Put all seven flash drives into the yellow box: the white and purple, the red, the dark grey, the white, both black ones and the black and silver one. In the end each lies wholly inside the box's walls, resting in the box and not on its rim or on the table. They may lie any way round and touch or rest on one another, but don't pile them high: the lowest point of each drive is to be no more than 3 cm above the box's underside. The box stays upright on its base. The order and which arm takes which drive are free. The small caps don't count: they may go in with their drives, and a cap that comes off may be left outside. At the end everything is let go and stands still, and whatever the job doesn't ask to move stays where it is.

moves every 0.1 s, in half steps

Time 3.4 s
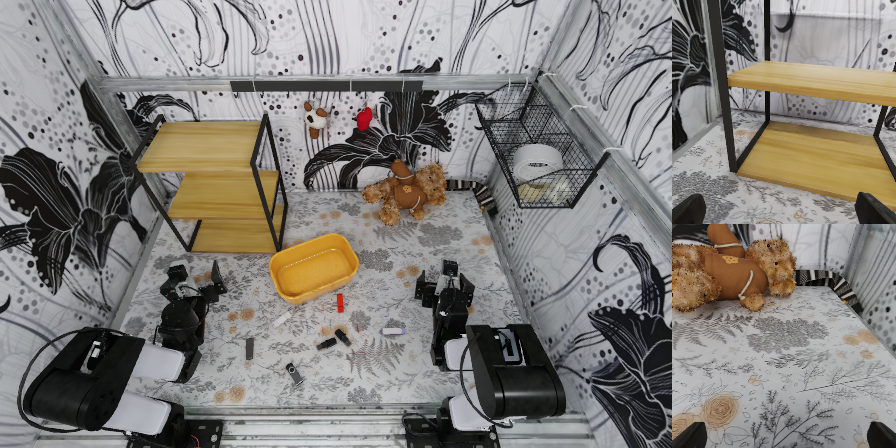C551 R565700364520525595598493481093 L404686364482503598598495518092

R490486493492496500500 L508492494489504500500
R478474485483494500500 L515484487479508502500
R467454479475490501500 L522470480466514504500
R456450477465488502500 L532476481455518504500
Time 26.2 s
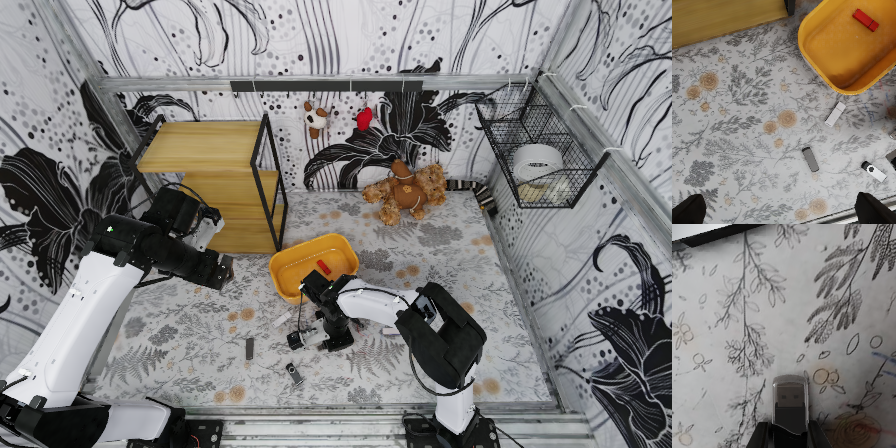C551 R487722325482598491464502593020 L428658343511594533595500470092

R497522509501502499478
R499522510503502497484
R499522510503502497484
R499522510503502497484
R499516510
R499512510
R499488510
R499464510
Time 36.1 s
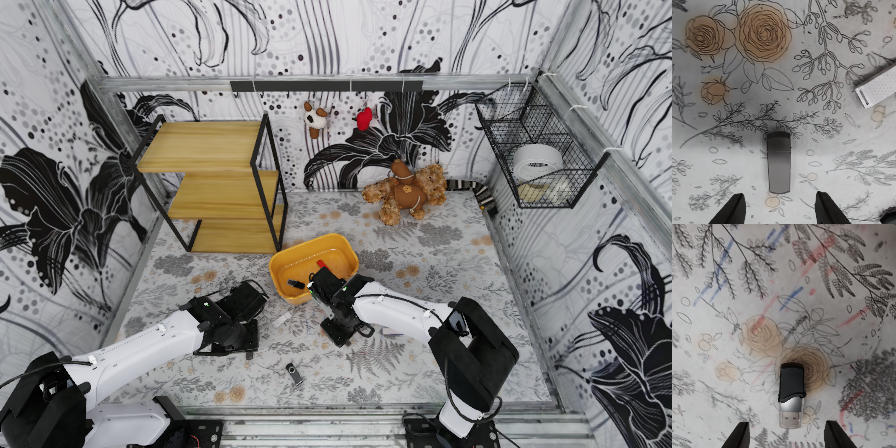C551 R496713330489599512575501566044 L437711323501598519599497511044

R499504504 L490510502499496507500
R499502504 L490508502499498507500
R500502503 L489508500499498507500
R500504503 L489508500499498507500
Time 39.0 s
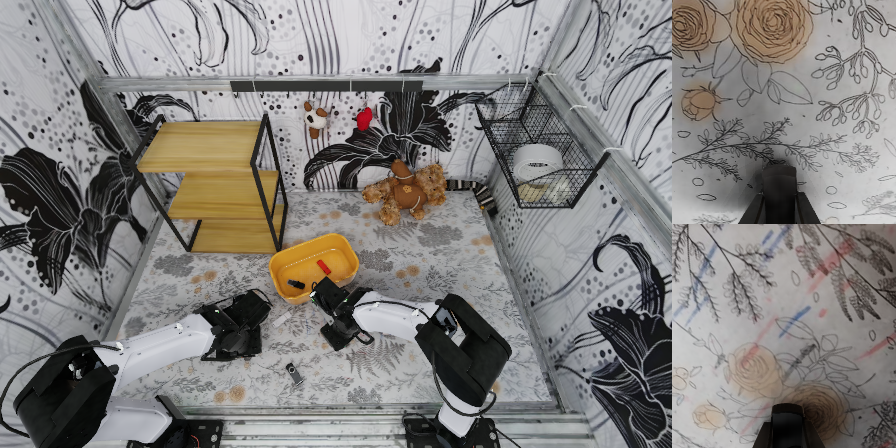C551 R495722332485597516575501566018 L435720324497598519599501513018

R513470498494500492492 L504380498
R511426500496500493490 L504362498
R506384506 L497368489
R506386506 L485418478492500506490
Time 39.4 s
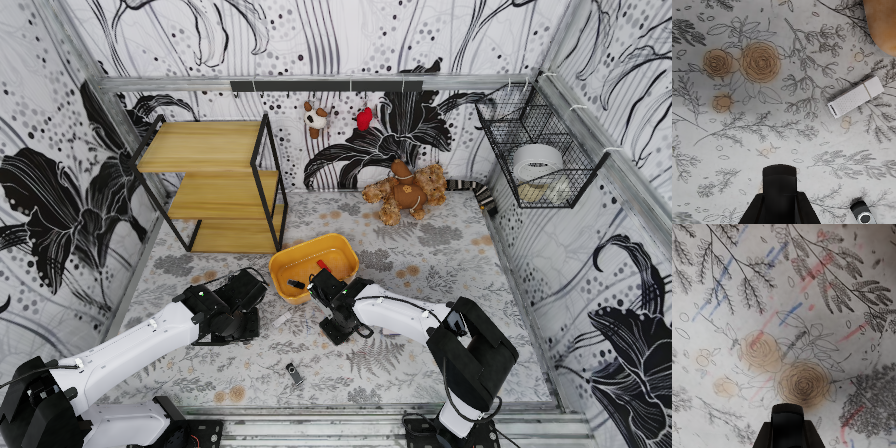C551 R494711332485598516575500566018 L439700327500597523599496513018

R511414500 L482462475490500507490
R521456490491500492490 L481490476490500507490
R521476490490500490490 L490492485494500503490
R513476495493500493490 L496490493
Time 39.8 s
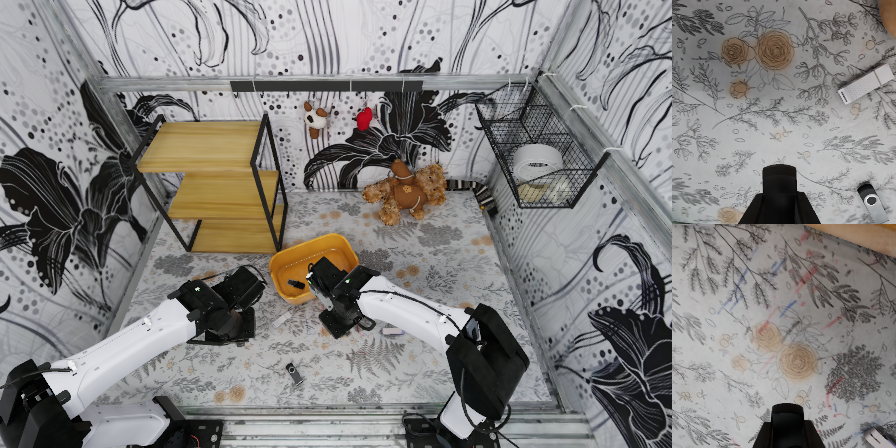C551 R495702332486598515575500566018 L437698324497598519599501514018

R506474500 L498490496
R504474501 L499490499
R504474504 L501490499
R504474504 L501490499
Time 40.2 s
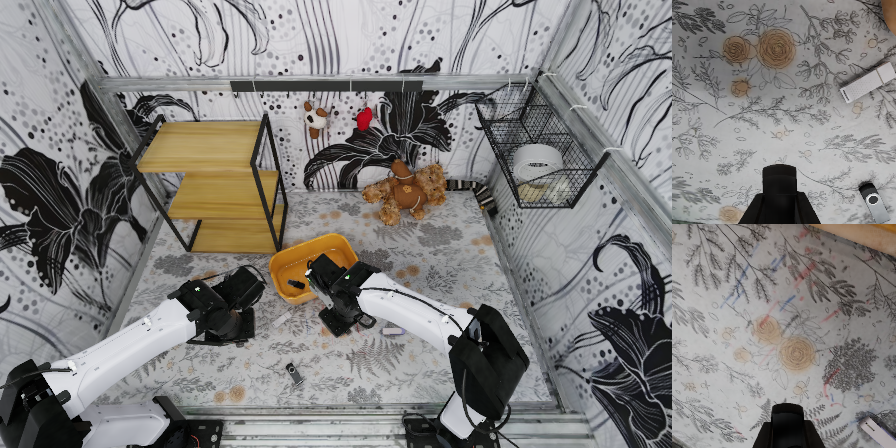C551 R496700331488598514575500566018 L436698324497598519599501514018

R502474504 L501490499
R502480504 L500490500
R502486504 L501490499
R503488506 L501490499
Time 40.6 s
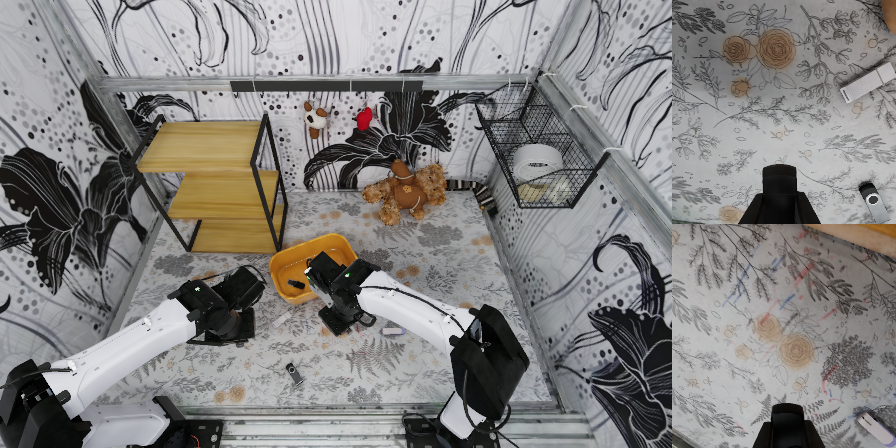C551 R496698331488598514575500566018 L436698324497598519599501514018

R502488507 L501490499
R500488506 L501490499
R500488506 L501490499
R500488506 L501490499
R502488507 L500490500
R500488506 L501490499
R500488506 L501490499
R500488506 L503490500
R502488507 L501490501
R502488507 L503490500
R499488504 L503490500
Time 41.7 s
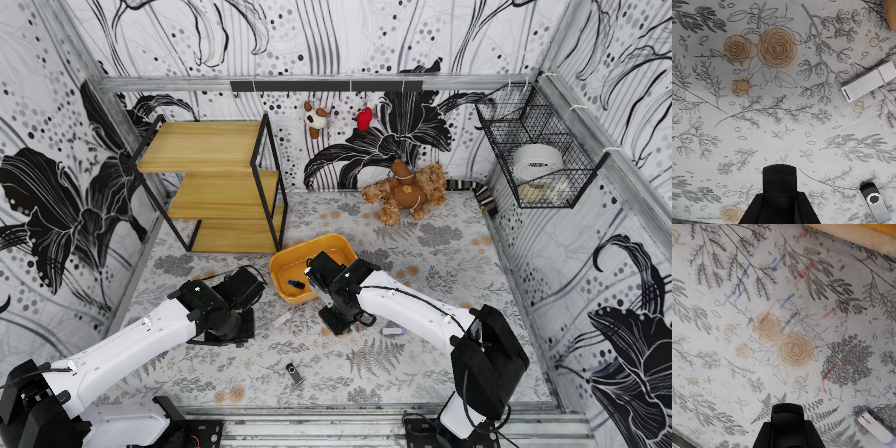C551 R496698331488598514575500566018 L436698324496598518599501514018

R499490504 L503490500
R499490504 L503490500
R499490504 L503490500
R499490504 L503490500
R499490504 L503490500
R499492504 L503490500
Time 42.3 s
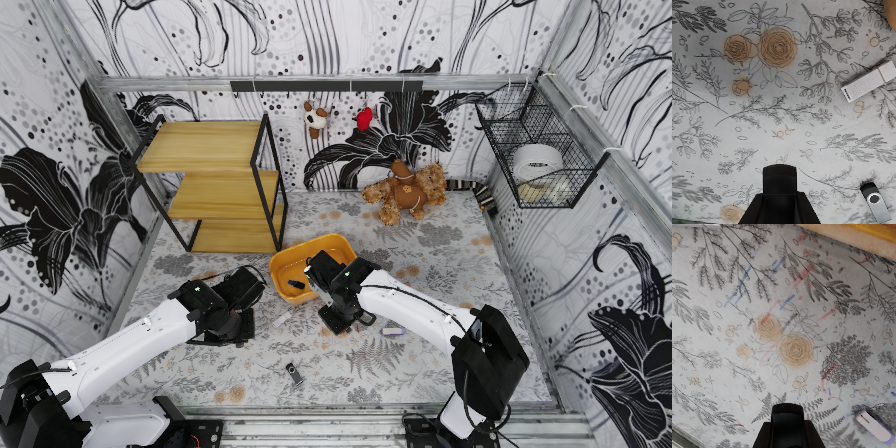C551 R496697331488598514575500566018 L436698324496598518599501514018

R500496503 L501490501
L501490501
L503494500
L503498500
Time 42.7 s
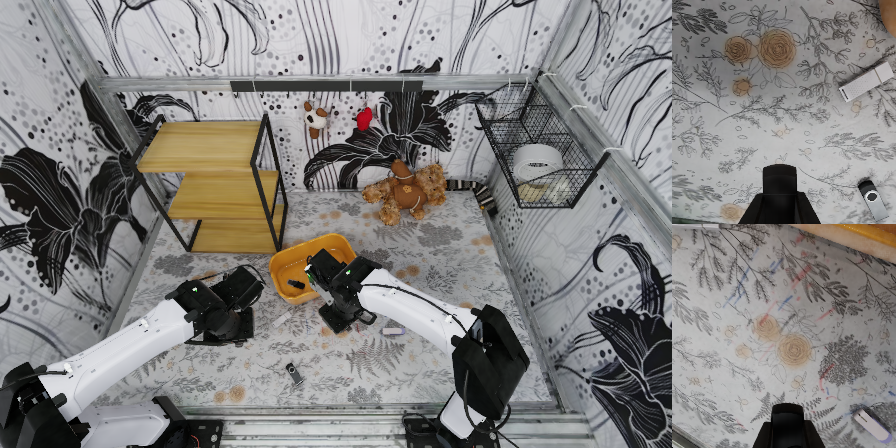C551 R496697332488598514575500566018 L436697324497598519599500514018

hold
hold
hold
L503498500
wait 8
R486502529
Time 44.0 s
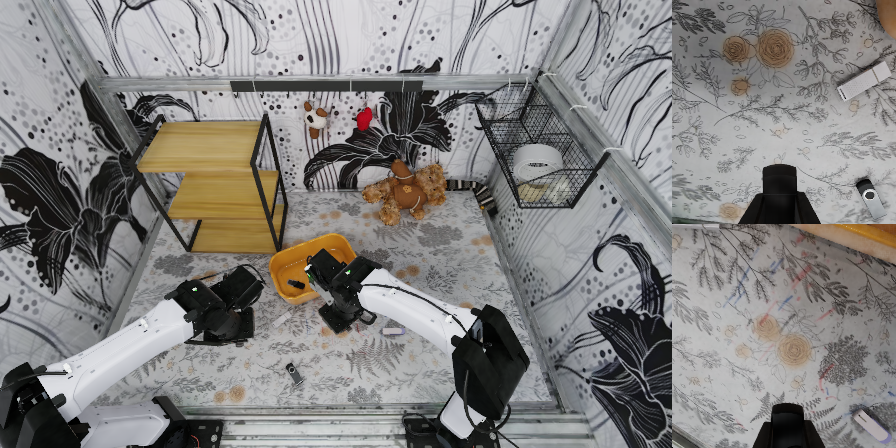C551 R496696332488598514575500566018 L436697324498598519599500514018

R474502556
R474506556499502499490
R473518557
R473520557494500494490
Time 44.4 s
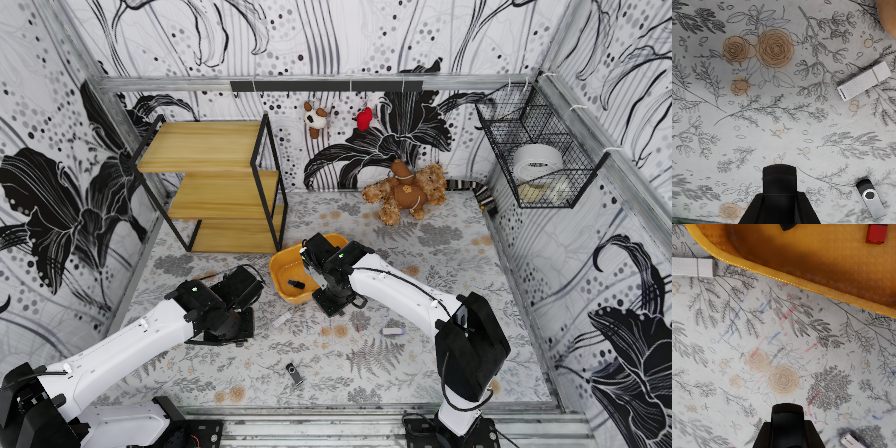C551 R491695342486598516576500565018 L436697324498598519599500514018

R467516566496500496490
R468518571496502496490
R470520569494502494490
R470522566493502493490
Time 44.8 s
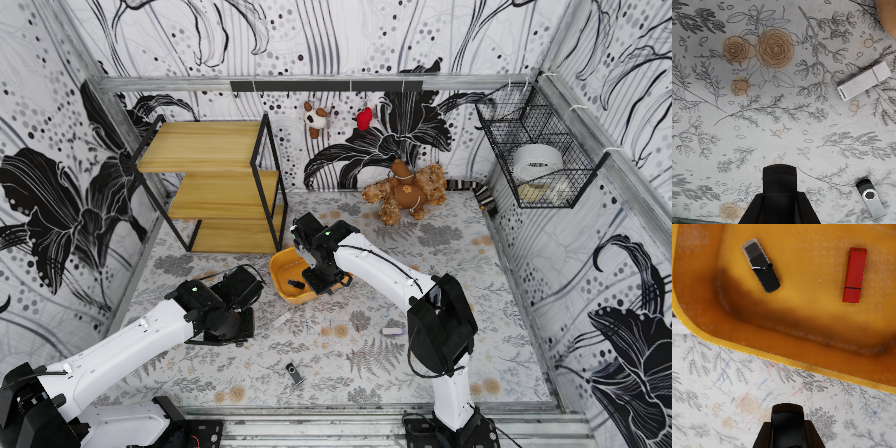C551 R485694356486597518578499563018 L436697324498598519599500514018

R470526566491500495490
R472530564490500493490
R474534561490500493490
R478556551490502493490
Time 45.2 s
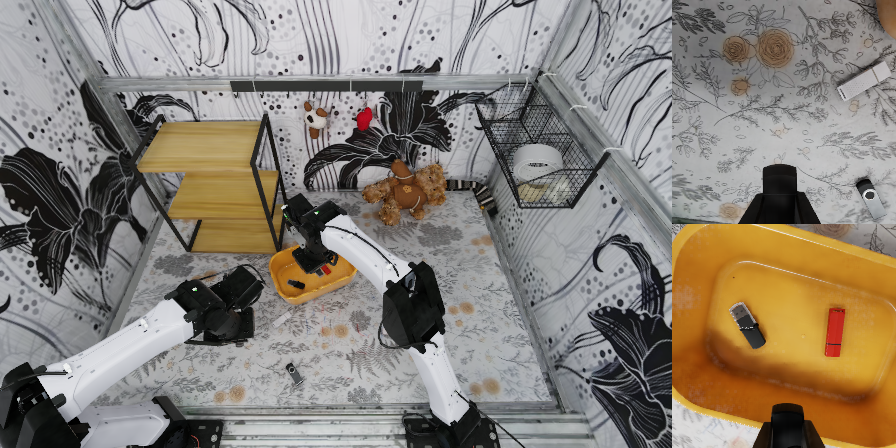C551 R478694370485597520579500562018 L436697324498598519599500514018

R484578540489502492490
R487590531489502492490
R490602519490502493490
R496608507491502495490
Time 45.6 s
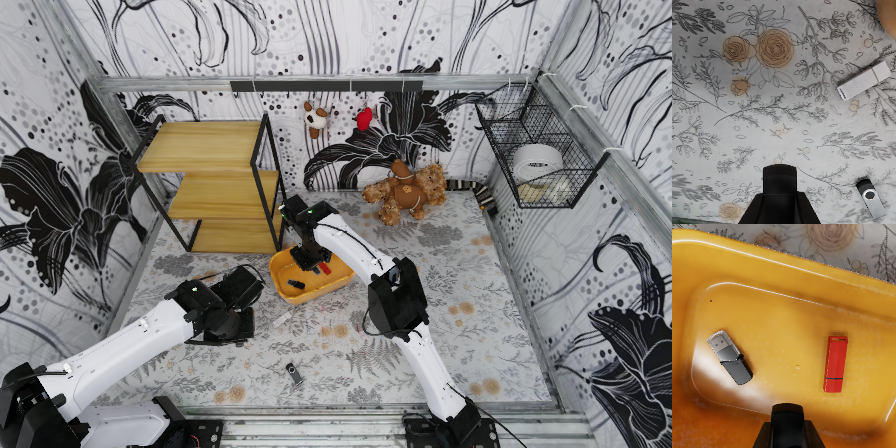C551 R476705375488598517579499561018 L436697324498598519599500513018

R497608503494502497490
R496604502
R493598504
R493576504499502499518
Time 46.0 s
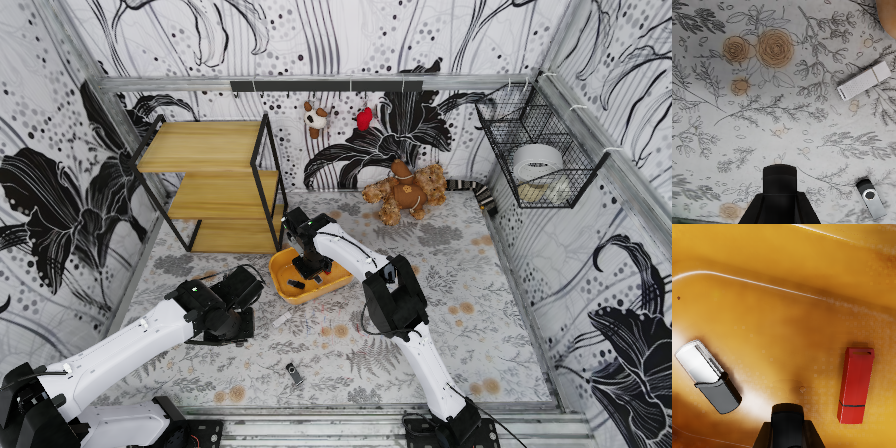C551 R477715375489598516579499561019 L436697324498598519599500513018

R494556503499502499518
R497544500497500497514
R501540496
R504540493494500497500
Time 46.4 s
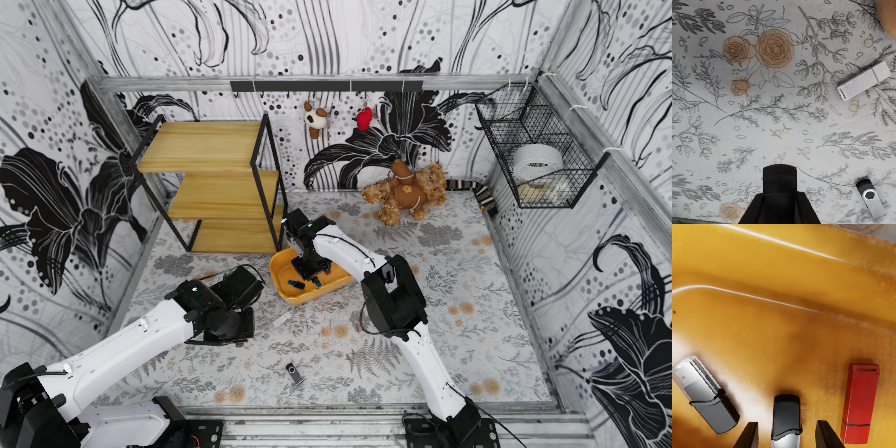C551 R475716376487598517579499561034 L436697324498598519599500513018

R504542493493502496500
R505540491493502496500
R504536490493500496500
R510496487493496496500
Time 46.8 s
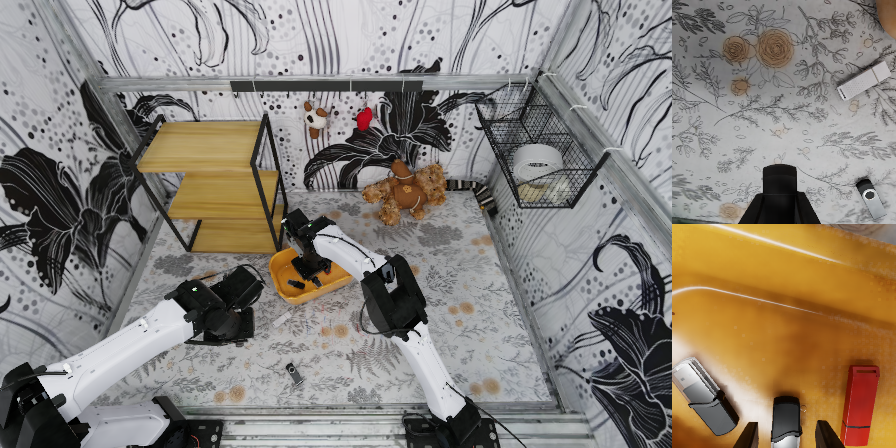C551 R475716376487598517579500561034 L436697324498598519599500513018

R512452484493490496500
R533418468494476494510
R550394457496466496510
R572414436494462494505
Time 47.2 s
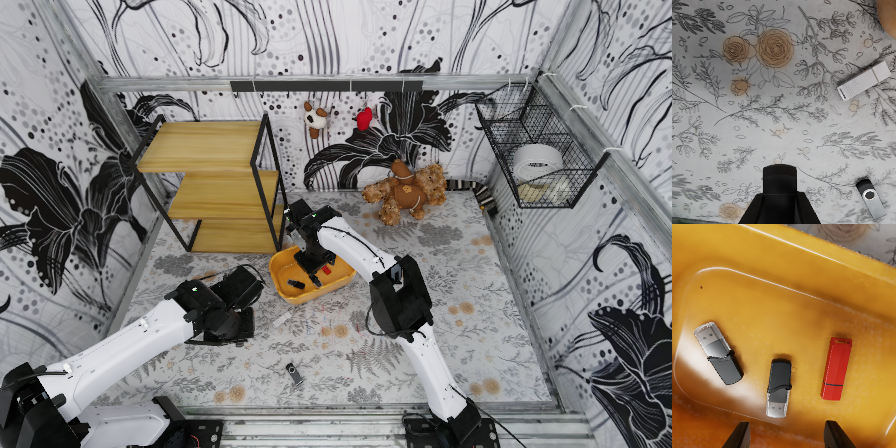C551 R479704374486598516573499568044 L436697324498598519599500513018

R579438429494462497500
R579470426493462496500
R551494447493470496500
R546504452496470499500
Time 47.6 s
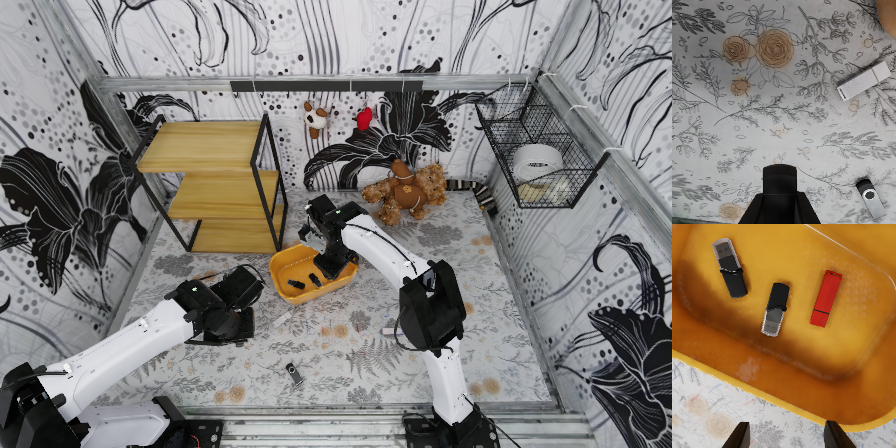C551 R491696365485598513562499578044 L436697324498598519599500513018

R548510449497470500500
R564510436497466500500
R546498458500474503500
R543496461502472504500
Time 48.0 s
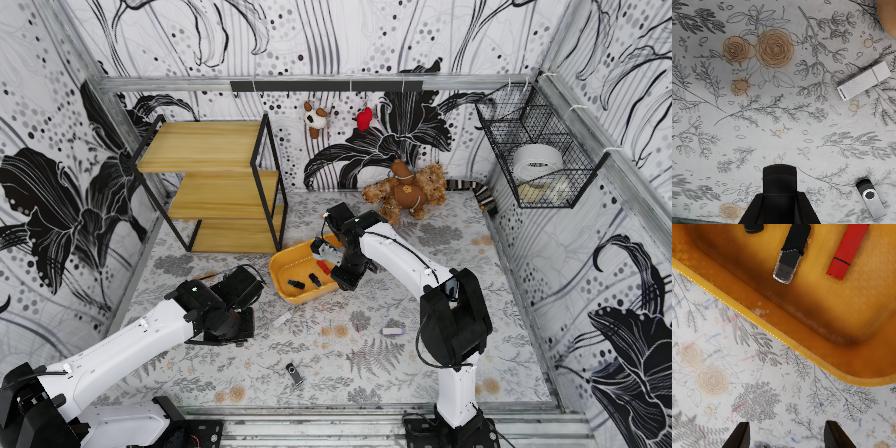C551 R501696358485598509552500586044 L436697324498598519599500513018

R546502455502470504500
R561512439496468502500
R547508454497474503500
R543506455499472504500
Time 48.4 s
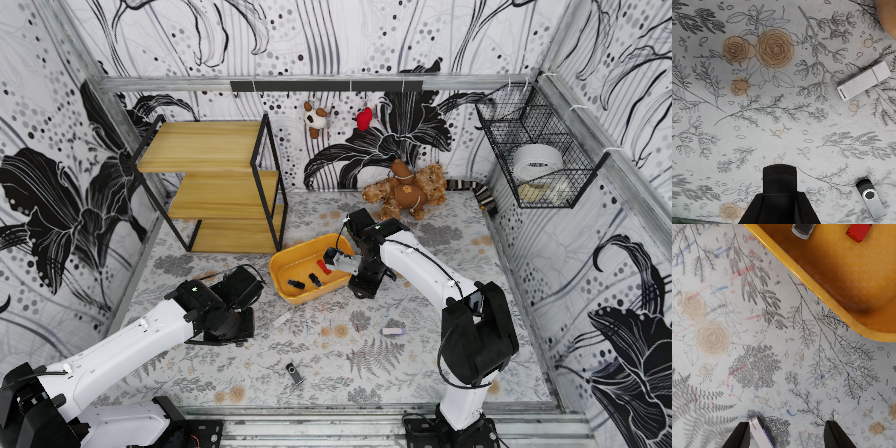C551 R510696351483598508541499591044 L436697324498598519599500513018

R548512447497468503500
R562516435496466502500
R547512451496472502500
R544522451496470502500
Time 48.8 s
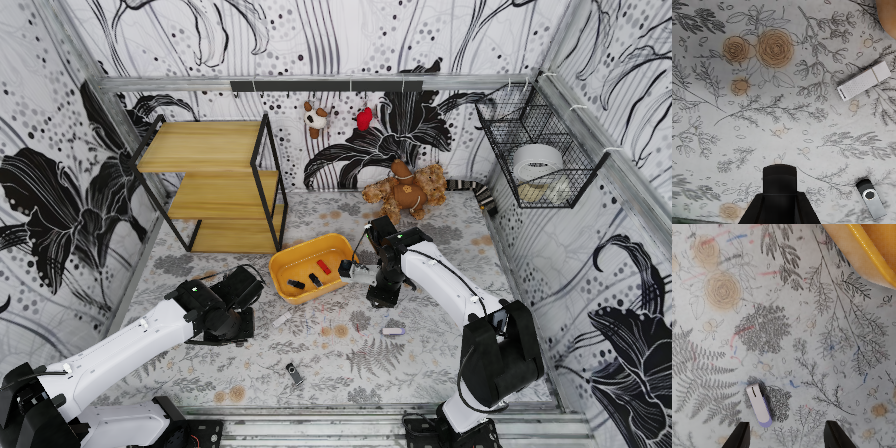C551 R519696345482598507530498595044 L436697324498598519599500513018

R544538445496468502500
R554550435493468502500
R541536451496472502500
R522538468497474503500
